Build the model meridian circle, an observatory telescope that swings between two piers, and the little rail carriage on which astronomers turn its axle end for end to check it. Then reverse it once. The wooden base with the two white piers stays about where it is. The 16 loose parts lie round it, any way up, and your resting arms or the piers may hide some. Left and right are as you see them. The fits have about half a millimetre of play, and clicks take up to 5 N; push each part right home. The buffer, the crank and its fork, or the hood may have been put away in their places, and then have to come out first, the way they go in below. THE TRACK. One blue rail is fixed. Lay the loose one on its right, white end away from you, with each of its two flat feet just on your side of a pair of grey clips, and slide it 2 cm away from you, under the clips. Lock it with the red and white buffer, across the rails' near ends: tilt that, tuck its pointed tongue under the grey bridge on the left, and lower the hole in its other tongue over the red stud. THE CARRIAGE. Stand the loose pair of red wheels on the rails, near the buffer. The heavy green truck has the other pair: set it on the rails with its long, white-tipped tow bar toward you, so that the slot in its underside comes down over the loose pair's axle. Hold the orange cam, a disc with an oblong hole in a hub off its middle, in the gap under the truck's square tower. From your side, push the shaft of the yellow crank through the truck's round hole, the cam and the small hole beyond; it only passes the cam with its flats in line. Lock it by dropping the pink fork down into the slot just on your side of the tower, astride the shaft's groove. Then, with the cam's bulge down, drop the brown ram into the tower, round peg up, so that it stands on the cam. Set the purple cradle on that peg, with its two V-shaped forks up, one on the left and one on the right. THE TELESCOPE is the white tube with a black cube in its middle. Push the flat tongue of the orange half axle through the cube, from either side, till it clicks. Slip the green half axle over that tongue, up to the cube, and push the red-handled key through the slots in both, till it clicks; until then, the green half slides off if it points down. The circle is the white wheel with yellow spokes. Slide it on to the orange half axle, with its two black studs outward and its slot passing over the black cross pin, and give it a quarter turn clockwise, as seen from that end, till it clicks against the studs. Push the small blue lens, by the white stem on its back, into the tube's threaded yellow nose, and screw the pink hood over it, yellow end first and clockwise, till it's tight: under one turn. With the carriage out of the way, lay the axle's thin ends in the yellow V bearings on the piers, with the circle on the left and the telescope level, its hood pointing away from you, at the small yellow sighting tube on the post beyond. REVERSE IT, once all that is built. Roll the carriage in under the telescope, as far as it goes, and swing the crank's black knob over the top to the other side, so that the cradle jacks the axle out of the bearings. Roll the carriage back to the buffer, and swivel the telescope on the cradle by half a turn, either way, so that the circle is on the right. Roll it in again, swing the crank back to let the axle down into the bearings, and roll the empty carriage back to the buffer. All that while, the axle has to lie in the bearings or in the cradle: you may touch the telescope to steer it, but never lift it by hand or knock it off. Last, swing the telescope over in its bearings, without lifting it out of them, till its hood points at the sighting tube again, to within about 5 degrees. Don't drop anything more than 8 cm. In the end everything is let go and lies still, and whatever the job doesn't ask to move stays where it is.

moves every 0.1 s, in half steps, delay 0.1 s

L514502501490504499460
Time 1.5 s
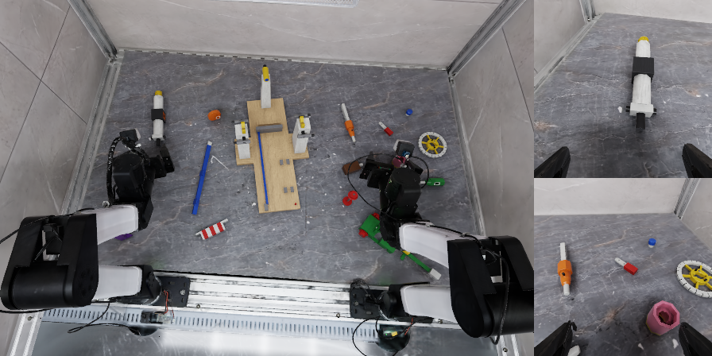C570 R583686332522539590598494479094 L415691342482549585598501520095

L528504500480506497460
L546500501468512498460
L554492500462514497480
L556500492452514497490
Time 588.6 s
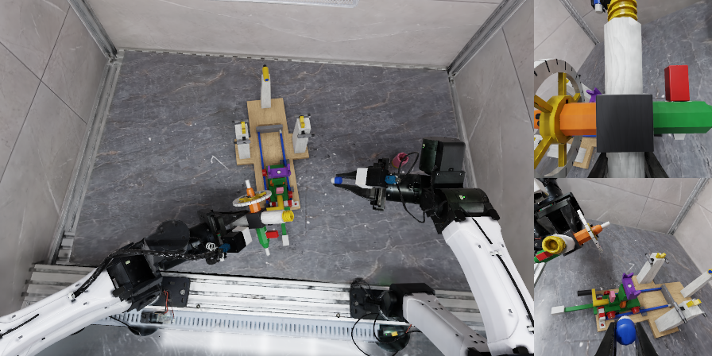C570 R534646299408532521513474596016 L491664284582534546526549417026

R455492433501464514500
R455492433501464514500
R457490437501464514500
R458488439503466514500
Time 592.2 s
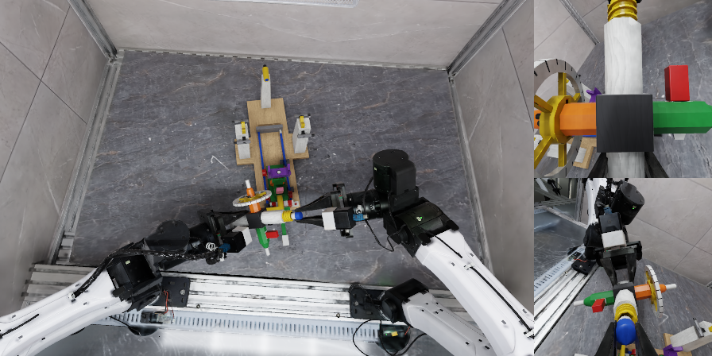C570 R513644281403521489482464592016 L491664284582534546526549417026

hold
hold
hold
hold
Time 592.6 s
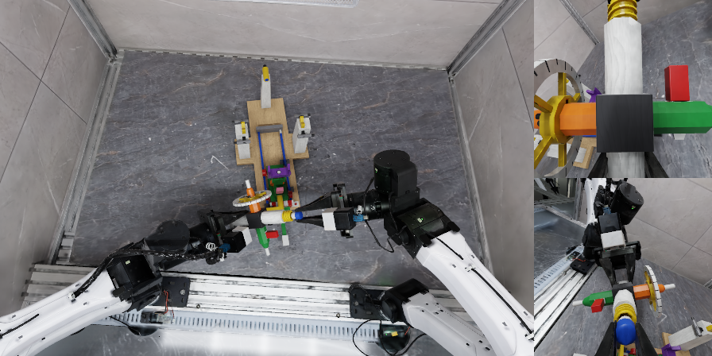C570 R513644281403521490483463591016 L491664284582534546526549417026

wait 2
R498502500
R496504500
R494504500
R494504500
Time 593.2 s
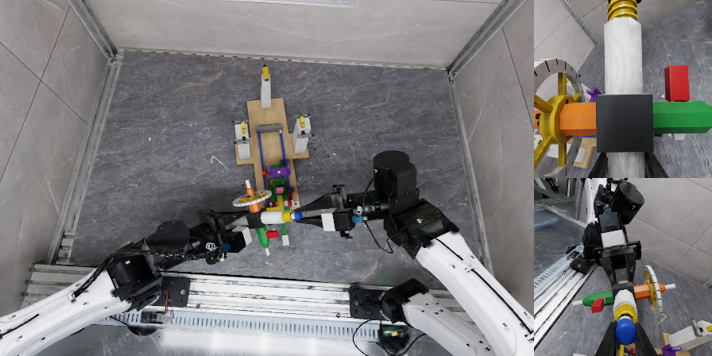C570 R513645281403522490483463591016 L491664284582534546526550417026

R496502502
hold
hold
hold
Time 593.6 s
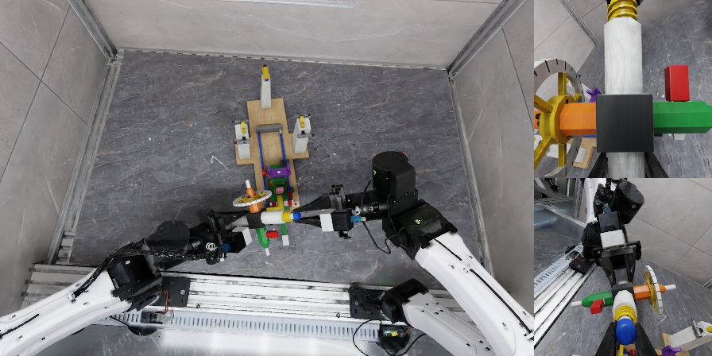C570 R512645281403521491483462591016 L491664284582534546525550417026

hold
R496502500
R496504500
R494504500
R494504500
R494506500
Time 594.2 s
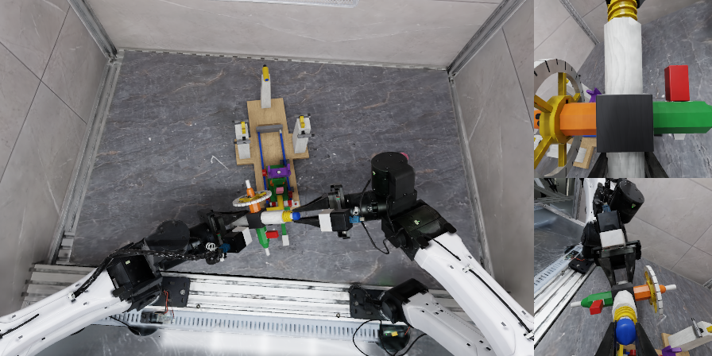C570 R512645281403522491483462591016 L491664284582534546525550417026

R496504500
R496504500
hold
hold
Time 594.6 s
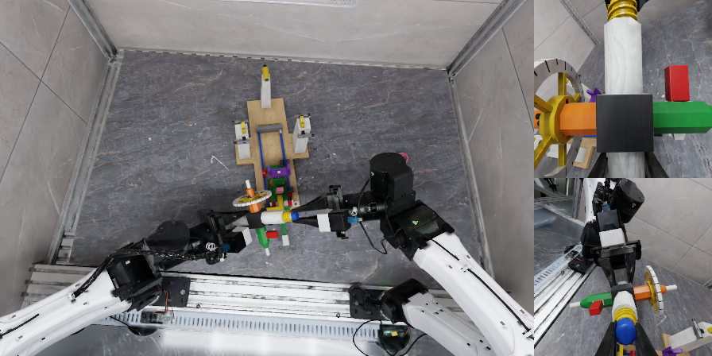C570 R512645281403522491483462591016 L491664284582534546525550417026

hold
hold
hold
R498502500
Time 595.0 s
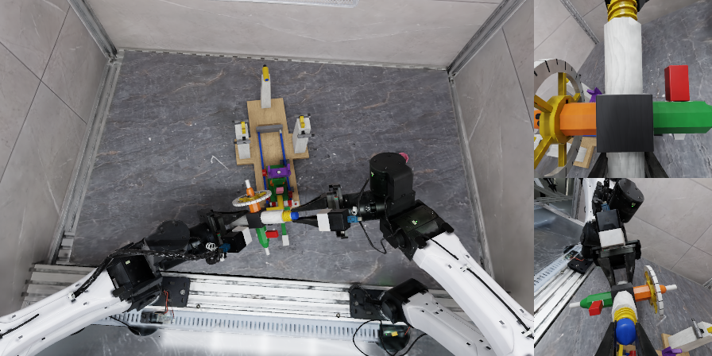C570 R511646281403522491483462591016 L491664284582534546526550417026

R498502498
R496502498
R496502498
R496502498
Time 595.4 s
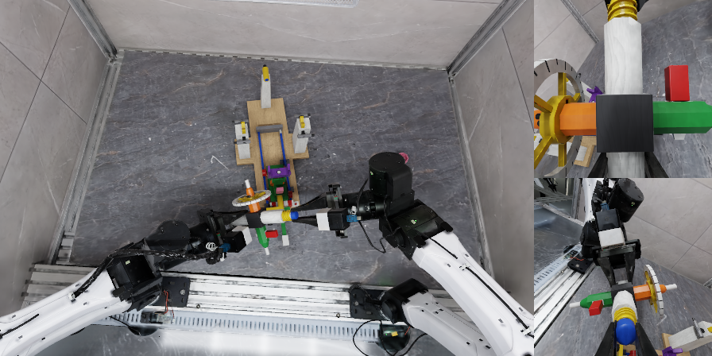C570 R511646281403522491483463591016 L490664284581535546526550417026

R498502498
R498500496 L502496498
R498500496 L502496498
R498500496 L502496498
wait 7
R498500498498498500514
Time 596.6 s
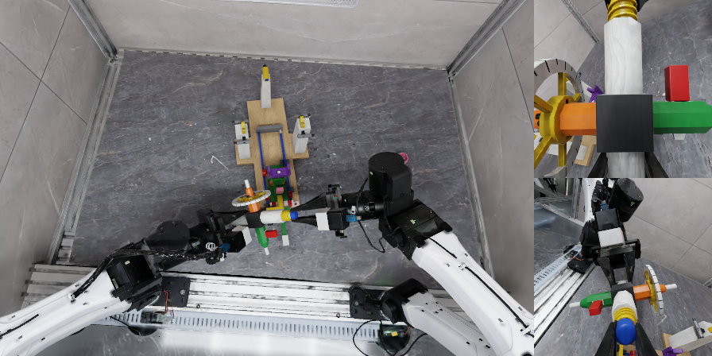C570 R511646281403522491483463591016 L490664284581535547526550417026

R498500498498498500507
L502496502
R500500494 L502492504
R500498496 L502492504
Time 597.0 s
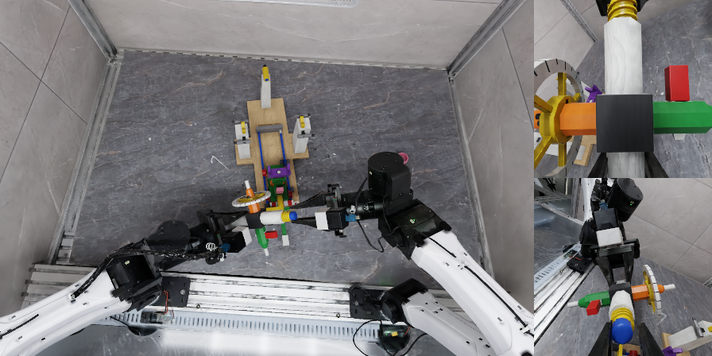C570 R511646282403522491484463591024 L490665284581536546525549417026

R500498496 L502492504
R500498496 L502492502
R500498496 L502494502
R500498496 L502492504
R500498496 L502492504
R500498496 L502494502
R500498496 L502492502
R500498496 L502494504
R500498494 L502494502
R500498496 L502494502
R500498496 L502494502
R500498496 L502494502
R500498496 L502494502
R500498496 L502494502
R500498496 L502494502
R500498498500500500514 L502494502
R500500500500500500514 L502494502
R500500498500500500508 L502492504
